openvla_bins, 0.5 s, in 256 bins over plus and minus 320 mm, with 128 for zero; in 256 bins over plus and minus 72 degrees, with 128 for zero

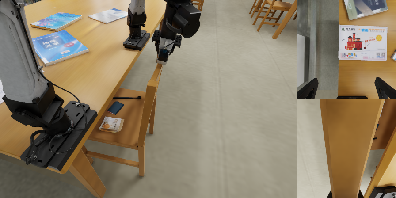R 55 -167 607, -14 61 78, -97 -24 2, 20. L -510 -145 227, -47 51 72, 26 -70 67, 95. Camera 391, 3 -69 -72

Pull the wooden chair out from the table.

135 130 131 128 127 128 0 128 128 128 128 128 128 255
